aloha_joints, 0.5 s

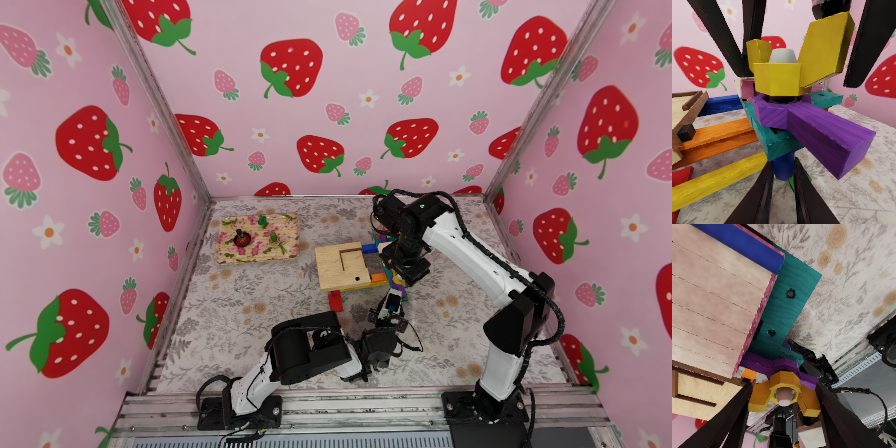R joints 37 107 110 -93 -1 90, 271 -102 209, -2 2 -100, -81 -59 0, 66. L joints -73 125 49 75 -53 0, 262 -98 118, 94 -35 -1, -35 -94 0, 21. Camera -107 71 893, 63 -1 -78, -2 -100 0
[-1.280, 2.176, 0.853, 1.311, -0.921, -0.006, 0.22, 0.640, 1.874, 1.927, -1.629, -0.015, 1.570, 0.70]

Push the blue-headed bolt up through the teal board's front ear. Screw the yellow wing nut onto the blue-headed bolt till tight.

[-1.280, 2.176, 0.853, 1.310, -0.921, -0.006, 0.00, 0.641, 1.866, 1.912, -1.621, -0.013, 0.368, 0.70]
